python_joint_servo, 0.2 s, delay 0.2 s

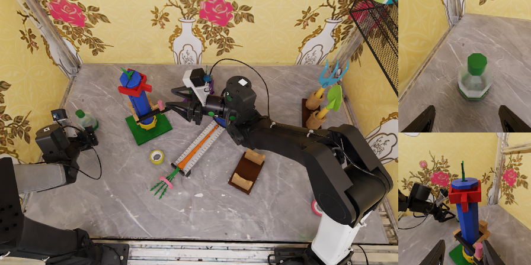R joints 32 113 68 45 -45 1, 388 80 240, 23 97 -1, 97 -23 -2, 43. L joints 17 95 27 37 0 1, 378 428 68, 82 27 -51, 30 -95 -3, 77. Camera 10 -9 726, 49 3 -87, 2 -100 -2
right.servo_j([0.557, 1.977, 1.184, 0.788, -0.778, 0.019])
right.gripper.move(0.043)
left.servo_j([0.302, 1.650, 0.468, 0.648, -0.008, 0.021])
left.gripper.move(0.077)

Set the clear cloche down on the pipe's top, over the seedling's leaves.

right.servo_j([0.557, 1.977, 1.184, 0.797, -0.778, 0.019])
right.gripper.move(0.044)
left.servo_j([0.296, 1.654, 0.466, 0.669, 0.023, 0.024])
left.gripper.move(0.078)
